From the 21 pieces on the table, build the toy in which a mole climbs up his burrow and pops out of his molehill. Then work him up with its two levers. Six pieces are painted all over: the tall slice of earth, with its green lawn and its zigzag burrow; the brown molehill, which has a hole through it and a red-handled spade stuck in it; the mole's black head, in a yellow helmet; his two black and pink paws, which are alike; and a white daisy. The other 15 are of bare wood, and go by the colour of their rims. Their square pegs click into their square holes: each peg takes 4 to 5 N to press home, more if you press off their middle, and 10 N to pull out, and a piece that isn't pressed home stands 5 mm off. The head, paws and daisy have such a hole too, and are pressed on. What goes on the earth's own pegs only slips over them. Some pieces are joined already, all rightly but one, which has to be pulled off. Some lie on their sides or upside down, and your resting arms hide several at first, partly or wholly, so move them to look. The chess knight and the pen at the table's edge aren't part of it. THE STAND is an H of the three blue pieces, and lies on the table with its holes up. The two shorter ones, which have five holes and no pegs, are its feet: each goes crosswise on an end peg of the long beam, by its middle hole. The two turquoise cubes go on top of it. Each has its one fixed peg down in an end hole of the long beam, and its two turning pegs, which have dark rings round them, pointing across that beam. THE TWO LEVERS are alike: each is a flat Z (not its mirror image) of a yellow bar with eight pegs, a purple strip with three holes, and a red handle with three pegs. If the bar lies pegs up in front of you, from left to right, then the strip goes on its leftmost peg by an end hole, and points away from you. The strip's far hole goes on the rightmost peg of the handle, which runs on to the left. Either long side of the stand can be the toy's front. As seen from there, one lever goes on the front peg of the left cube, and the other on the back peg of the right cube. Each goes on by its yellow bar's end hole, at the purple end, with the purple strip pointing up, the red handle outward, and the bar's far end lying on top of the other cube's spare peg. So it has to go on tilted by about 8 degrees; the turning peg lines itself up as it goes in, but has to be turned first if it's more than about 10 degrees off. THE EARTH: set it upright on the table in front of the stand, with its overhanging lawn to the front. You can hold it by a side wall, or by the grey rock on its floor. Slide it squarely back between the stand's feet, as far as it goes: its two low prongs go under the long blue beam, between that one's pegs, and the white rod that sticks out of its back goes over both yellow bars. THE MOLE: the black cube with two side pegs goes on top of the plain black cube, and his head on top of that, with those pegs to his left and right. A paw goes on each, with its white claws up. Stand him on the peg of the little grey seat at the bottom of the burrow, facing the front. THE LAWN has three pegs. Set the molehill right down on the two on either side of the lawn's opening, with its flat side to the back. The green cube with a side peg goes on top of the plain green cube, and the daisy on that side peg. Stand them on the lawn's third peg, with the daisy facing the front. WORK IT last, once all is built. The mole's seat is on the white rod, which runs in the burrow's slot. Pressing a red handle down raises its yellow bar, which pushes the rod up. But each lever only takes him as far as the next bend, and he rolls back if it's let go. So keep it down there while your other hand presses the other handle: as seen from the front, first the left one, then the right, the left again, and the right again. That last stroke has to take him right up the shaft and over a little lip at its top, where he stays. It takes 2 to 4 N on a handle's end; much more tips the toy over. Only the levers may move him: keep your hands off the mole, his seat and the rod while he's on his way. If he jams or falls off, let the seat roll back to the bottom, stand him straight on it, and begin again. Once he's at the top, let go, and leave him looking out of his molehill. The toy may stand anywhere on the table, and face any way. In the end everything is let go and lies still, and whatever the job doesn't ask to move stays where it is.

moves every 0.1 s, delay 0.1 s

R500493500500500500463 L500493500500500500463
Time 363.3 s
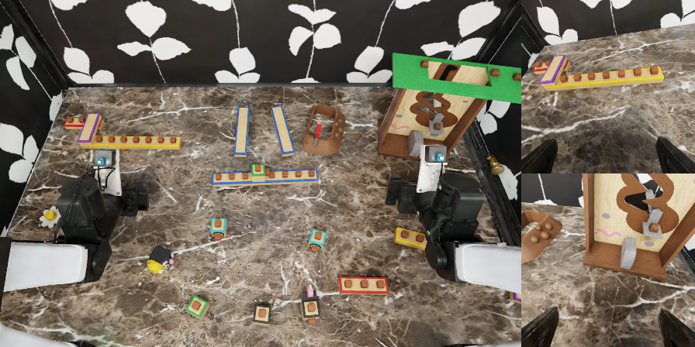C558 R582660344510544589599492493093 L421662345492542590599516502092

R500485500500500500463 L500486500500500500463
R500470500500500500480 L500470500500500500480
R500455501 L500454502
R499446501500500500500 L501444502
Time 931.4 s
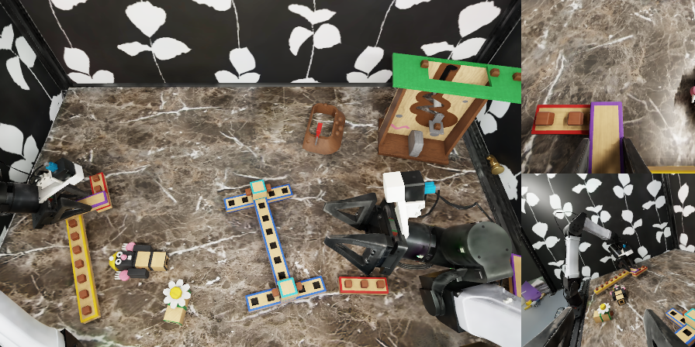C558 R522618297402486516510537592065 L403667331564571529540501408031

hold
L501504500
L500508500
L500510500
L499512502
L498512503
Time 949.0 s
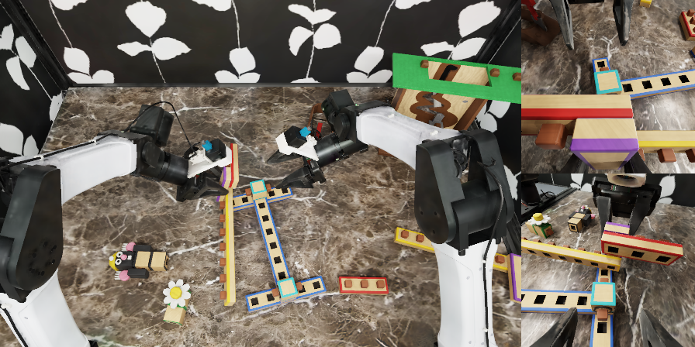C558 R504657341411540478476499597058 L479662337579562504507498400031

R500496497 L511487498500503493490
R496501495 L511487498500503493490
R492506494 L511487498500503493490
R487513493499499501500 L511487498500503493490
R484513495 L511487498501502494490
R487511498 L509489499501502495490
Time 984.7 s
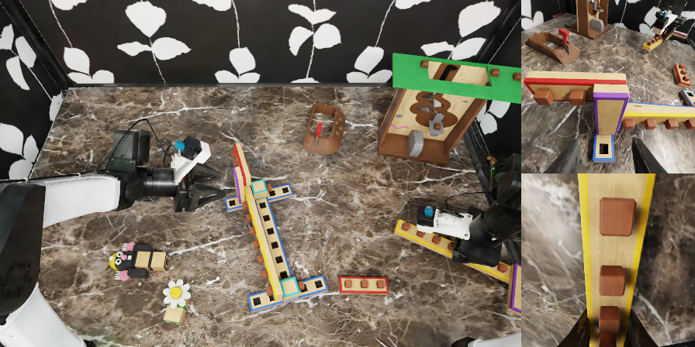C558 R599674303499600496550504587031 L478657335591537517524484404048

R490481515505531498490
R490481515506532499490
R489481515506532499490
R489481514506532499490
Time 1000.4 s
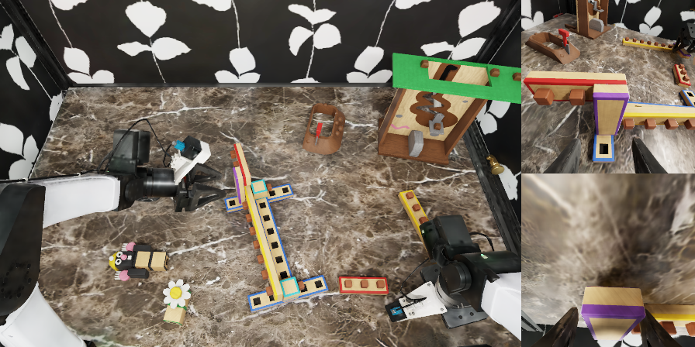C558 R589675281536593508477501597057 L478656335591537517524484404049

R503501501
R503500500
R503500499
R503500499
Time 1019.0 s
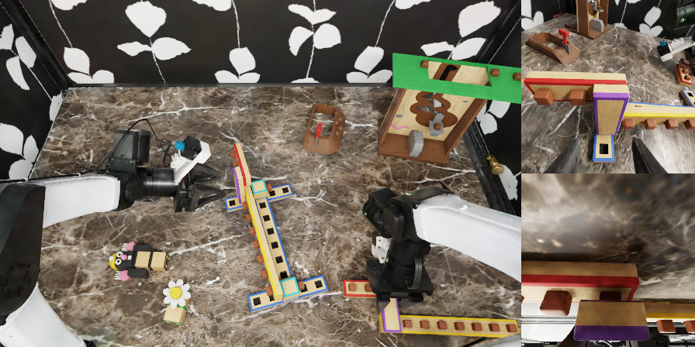C558 R559675277500592460600498496030 L478656335591537517524484404049

R500517505496499500490
R500519506
R501518505503500503490
R502517505504500505490
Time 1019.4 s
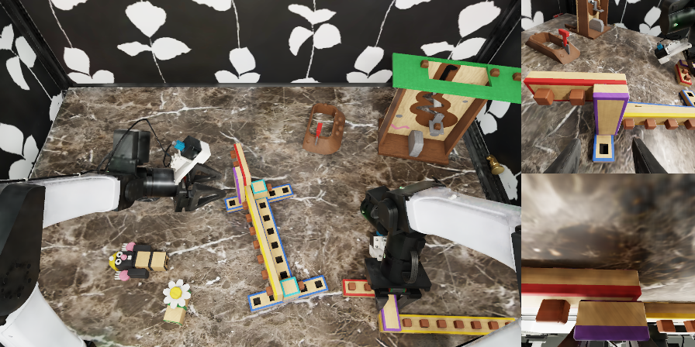C558 R558676277500589454600498497030 L478656335591537517524484404049

R501517503506500502490
R500517502508500498490
R499517504506500495490
R498518506503500493490
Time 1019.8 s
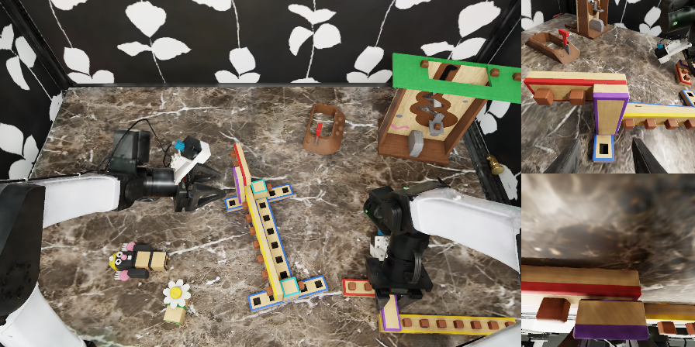C558 R558676277499589455600500496030 L478656335591537517524484404049

R499518508500500497490
R500517509498500501490
R501517507502501503490
R500516505506500502490
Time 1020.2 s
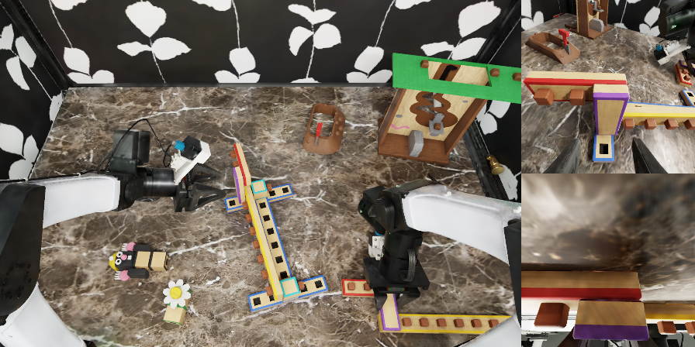C558 R558676277501588452600497497031 L478656335591537517524484404049

R500508501505500501490
R500498498502501500490
R500498498
R501499498
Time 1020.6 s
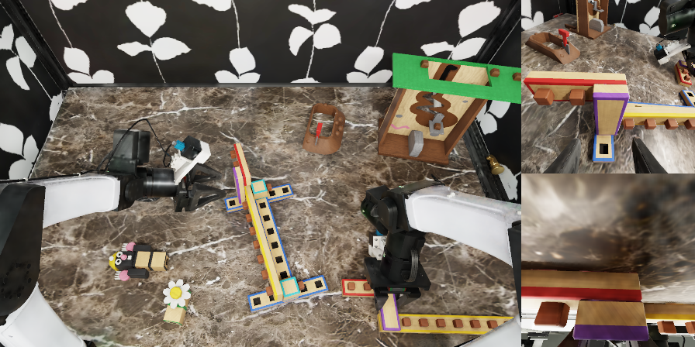C558 R558676278499589453600499497031 L478656335591537517524484404049

R501499498
R501499498
R501499498
R502499498
R501499498
R501499498
R501499498
R502499498
R501499498
R502499498
R502499497
R502499497
R502490497 L501500492500500501508
R502482497 L503501484501500502508
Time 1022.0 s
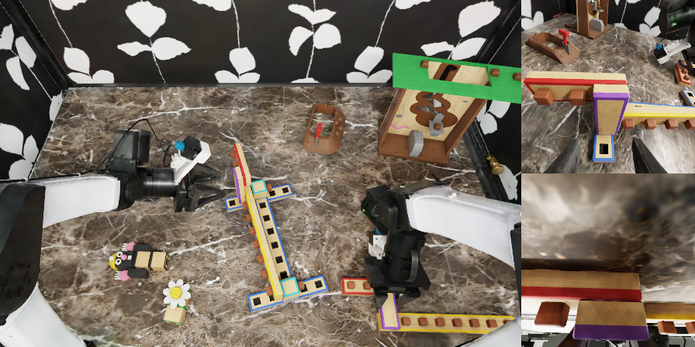C558 R558676278499589454600499496031 L478656335591537517524484404050

R501468498502498501490 L505502470502500504505
R501457492501494503490 L507501463503500505500
R505462482496494501490 L508499471504500504500
R506466472492491501490 L508500472504500505500
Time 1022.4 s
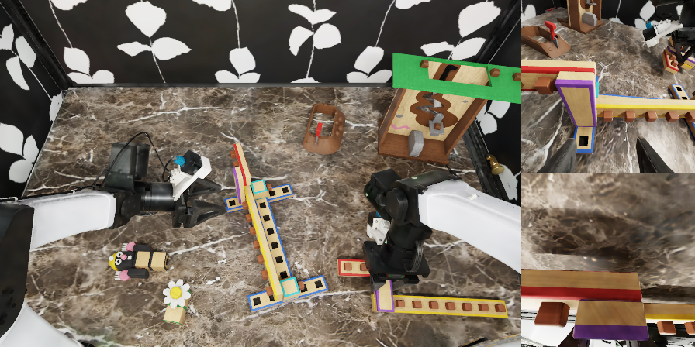C558 R555669286494595469600505498031 L479657326590539516524485404056

R507472468490488501490 L507502470504499506500
R506473469492487502490 L507504466503499506500
R504472473495486504490 L508503464503498506500
R503472474496485505490 L507503465504498507500
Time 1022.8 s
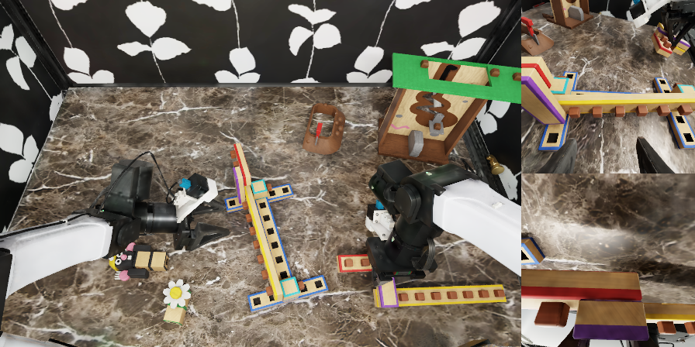C558 R554663286492596475599510507031 L481657314589543516523488403056

R503475474495485505490 L506504467503497507500
R503477475496485505490 L506504467503497506500
R503479475497484505490 L506506465503497507500
R503481475497485505490 L505507467502497507500
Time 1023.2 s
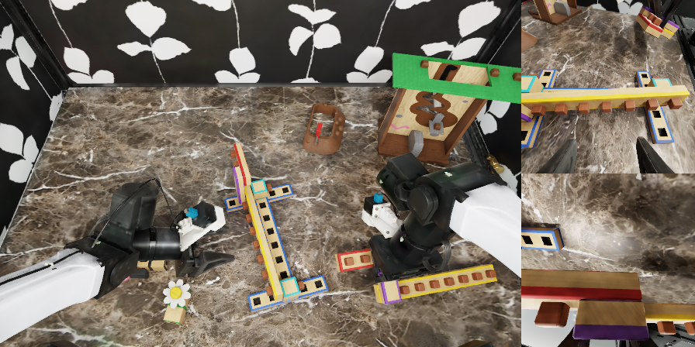C558 R553657287488598482596516521031 L483657301587547516522493403056

R501481477498484506490 L505506467502496507500
R500482478499483506490 L503507467501495507500
R501484479498485506490 L501510470499495507500
R500484480499484507490 L501513473499494507500
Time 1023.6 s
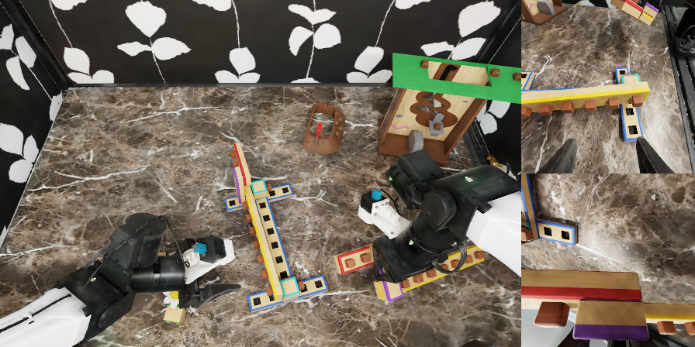C558 R551652287482598490591521536031 L487656288585549517520499402056

R499484481501482508490 L502516474499493508500
R497485482503480510490 L504522482498494507500
R497485484505479511490 L504523496499493506500
R496488486506479512490 L502519508500492504500
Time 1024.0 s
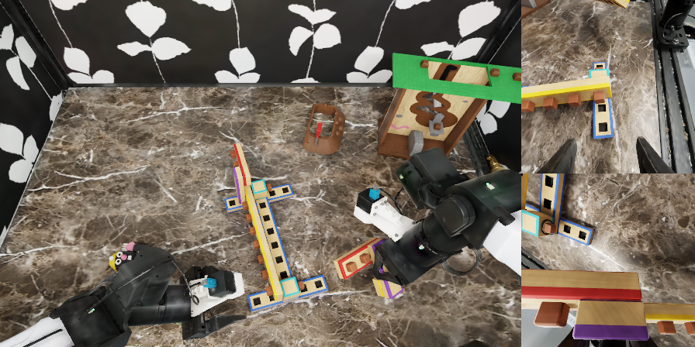C558 R550647288474597496582524553031 L489659277583554515518499402056

R494491487506478512490 L503512509501494501500
R493495488506477513490 L503502507503496498500
R492498487506477513490 L504496507504497497500
R492502487507477513490 L503498505503498498500
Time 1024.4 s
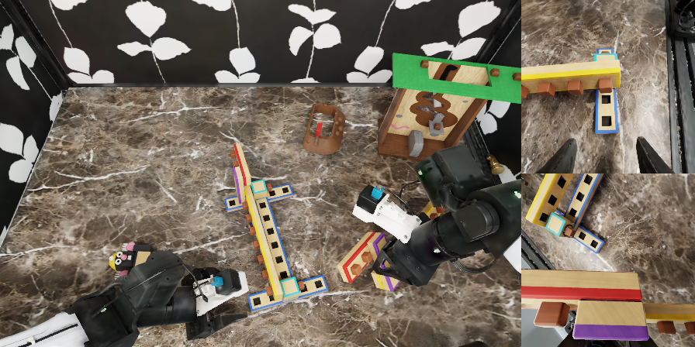C558 R548643289463593504567523570031 L489664279580557518523498403056

R490503486507477514490 L501500503502498499500
R490505487508477514490 L501500503
R489506488508477515490 L501501502
R488507489508476515490 L501501502
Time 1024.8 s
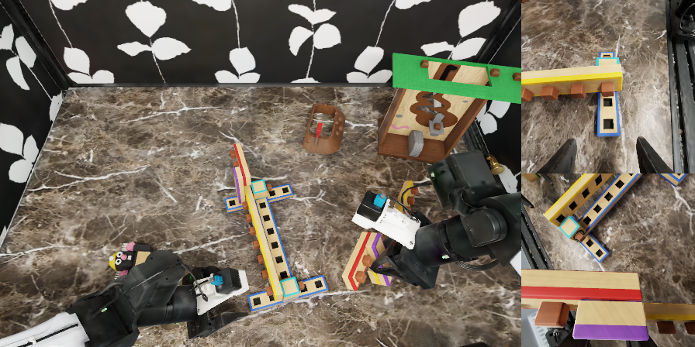C558 R546644290452587507549520585031 L489664279580557519524499403056

R487508489509476516490 L501501502
R486509489509476516490 L500501502
R486512489509476517490 L500501502
R486514489508477517490 L500501502
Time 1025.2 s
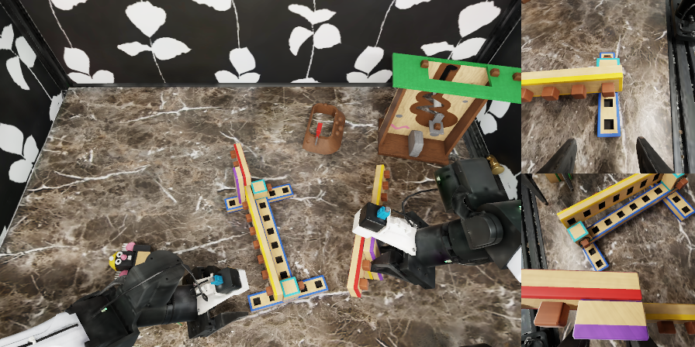C558 R544646292441580509529511595031 L489664279580556519524499403056

R486515490509477518490 L500501502
R480516488509478517490 L500501502
R474518487508478517490
R469516484504484514490
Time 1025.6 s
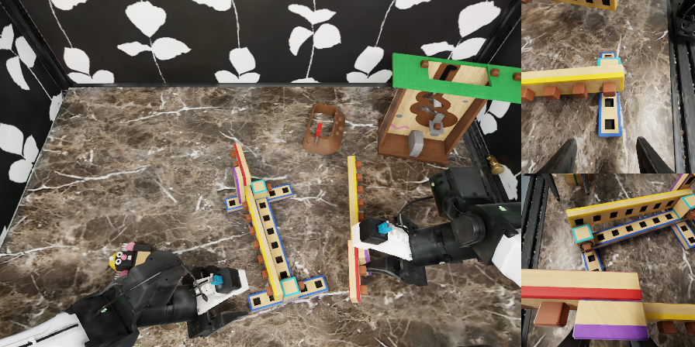C558 R541651293430571506508500600031 L489664280580556520525499403056

R467513482500490511490
R470508482498495508490
R478505485495499506490
R483503487494501505490
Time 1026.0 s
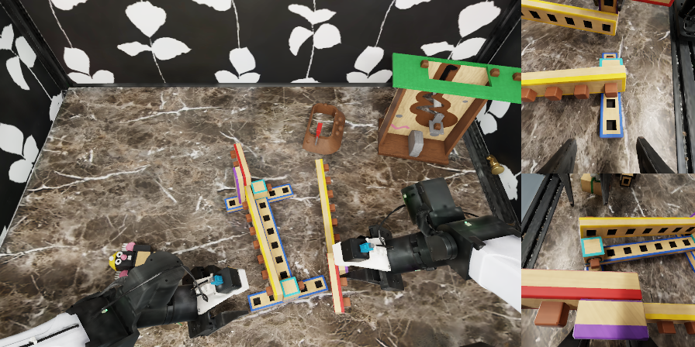C558 R532656291425566502496493600031 L489664280580556521525500403056

R486505487493501504490
R489507484492501503490
R491507484492501502490
R493507485492501501490
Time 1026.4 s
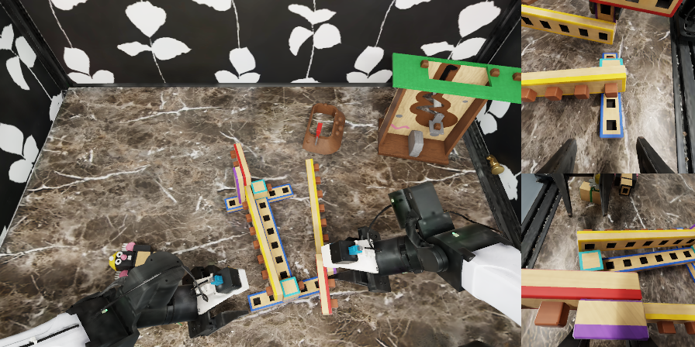C558 R527656290423564502496492600031 L489664280580556521525500403056

R496507486493501500490
R497508486493501500490
R497510485493501499490
R498510485493500499490
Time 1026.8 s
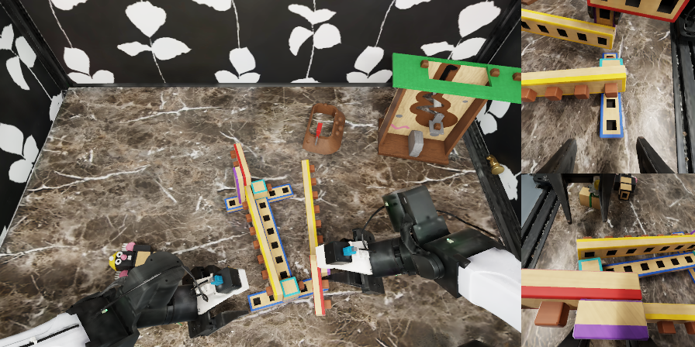C558 R524656290422562502497493600031 L489664280580556521525500403056

R500509486493500499490
R503508488493500498490
R504508487493500498490
R504509486493500498490
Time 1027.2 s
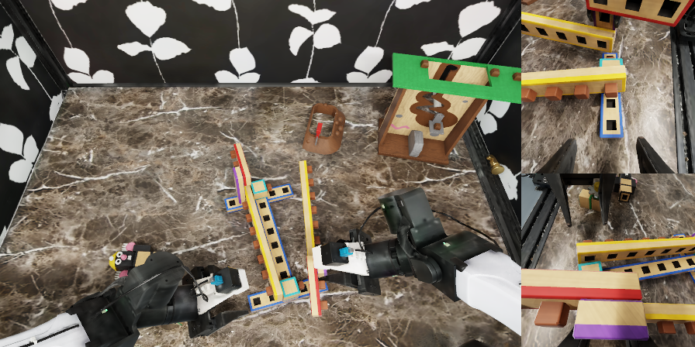C558 R523656290421562503498493600031 L489664280580556521525500403056

R504508486493500498490
R504508486493499498490
R504508486493499498490
R504508486493499498490
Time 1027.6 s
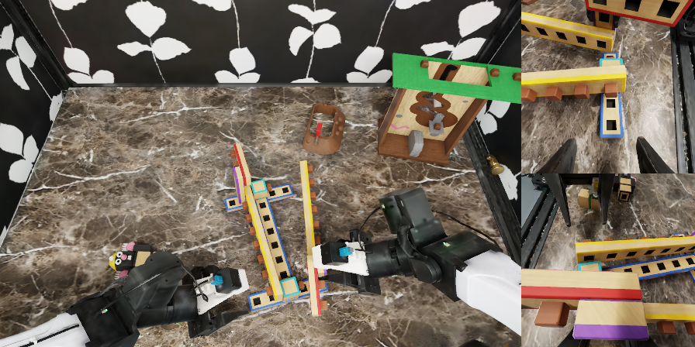C558 R523657290422562503498493600031 L489664280580556521525500403056

R504508486493499498490
R504508486493499498490
R504508486493499498490
R504508486493499498490
R503507488494499499490
R501504491496499499490
R500502494
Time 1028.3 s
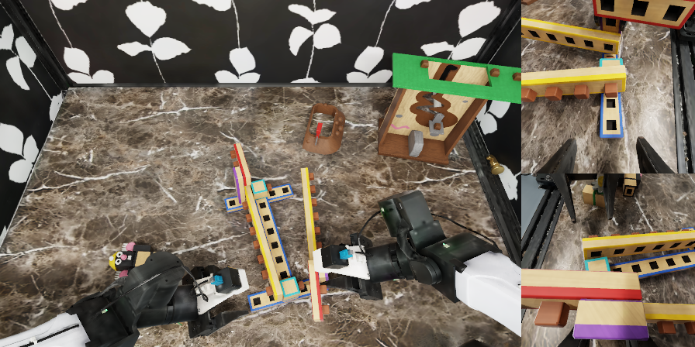C558 R524658288423563500498497600031 L489664280580556521525500403056

R500501495
R501501496
R501501496
R501501496
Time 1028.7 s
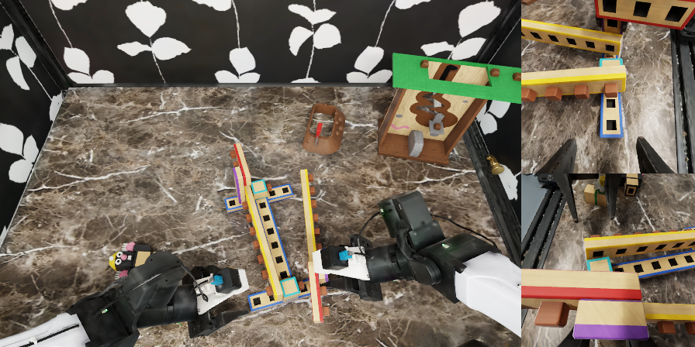C558 R524658287423564499498498600031 L489664280580556521525500403056

R500501497
R500501497
R500501497
R500501497
R500501497
R500501497
R501501497
R501501498
R500500498
hold
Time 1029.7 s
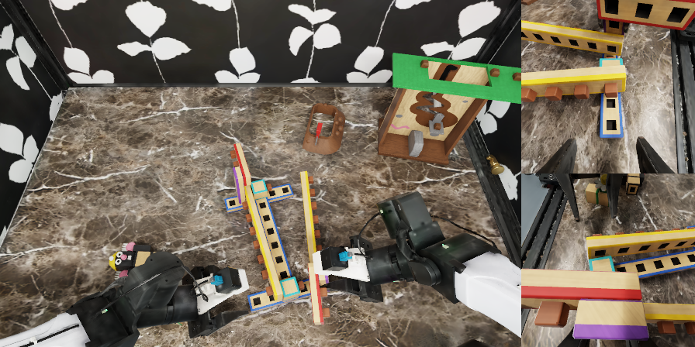C558 R524659287423564499497499600031 L489664280580556521525500403056

hold
L504506500
L508512500
L513517502
L516514506503497497500
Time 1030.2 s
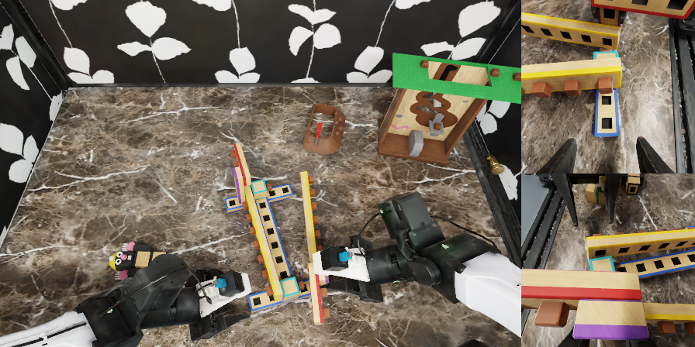C558 R524659287423564499497499600031 L490669278579559518523498403056

L516503510506496494500
L517495514507496492500
L516492516507496492500
L514495514506496493500
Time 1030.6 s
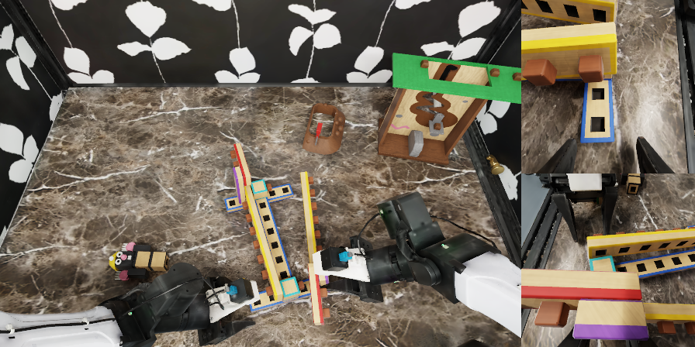C558 R524659286423564499497499600031 L492676277578561517523497403056

L512495512505497494500
L512494511505497494500
L511494511505497495500
L511496510505498495500
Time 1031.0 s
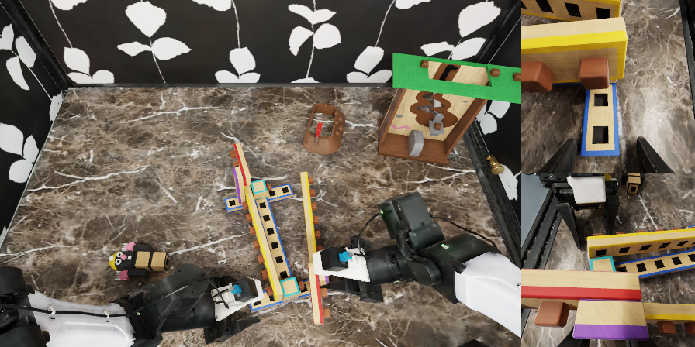C558 R524659286423564499497499600031 L495678278578559518524497403056

L509495510504498496500
L507496509503498497500
L506497508503498498500
L506497508502498498500
